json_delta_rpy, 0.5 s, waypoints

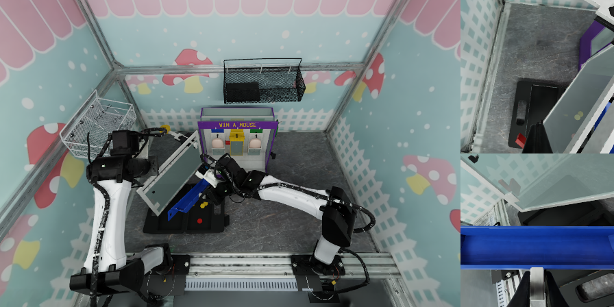R 201 147 198, -2 80 -60, 81 -34 -48, 12. L 270 334 304, 57 7 -82, 11 -99 -1, 0. Camera -126 37 881, 62 1 -78, 0 -100 -1

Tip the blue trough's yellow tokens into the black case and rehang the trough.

{"right": {"position": {"x": 22.7, "y": 5.3, "z": 51.4}, "rotation": {"roll": -2.5, "pitch": -26.7, "yaw": -8.3}, "grip": 0.00}, "left": {"position": {"x": -0.1, "y": -0.2, "z": -0.1}}}
